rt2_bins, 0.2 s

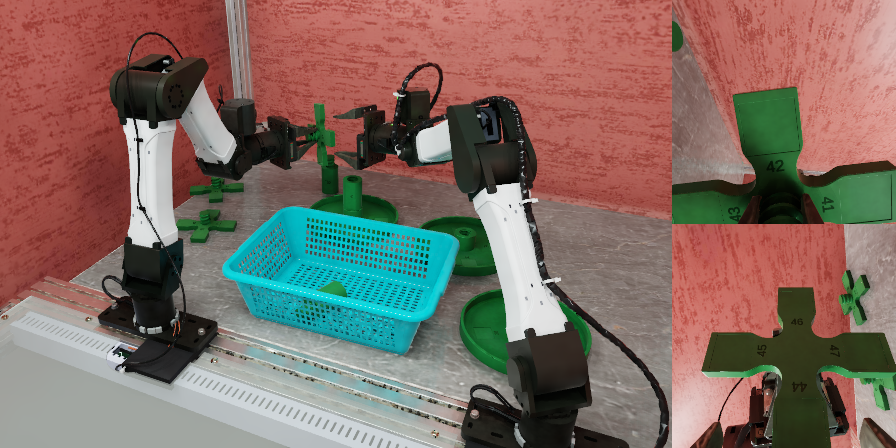R 463 169 208, 22 97 -13, -14 -10 -99, 75. L 474 244 192, 88 -47 -5, 6 1 100, 23. Camera -559 -265 618, 80 35 -49, 40 -92 -1

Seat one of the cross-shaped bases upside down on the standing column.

0 129 136 126 128 128 129 55 128 128 128 128 128 128 255
